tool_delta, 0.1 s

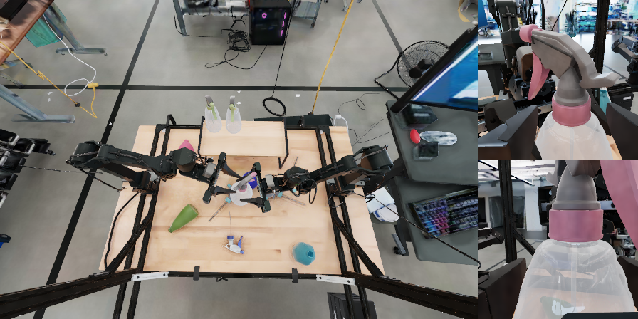R 5 665 183, -97 -14 -18, -18 -1 98, 68. L -15 625 193, 95 8 -29, -29 0 -96, 49. Camera 928, 0 91 42, 100 0 0

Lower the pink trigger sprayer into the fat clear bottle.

R497502498469499497464 L504506499526501497501
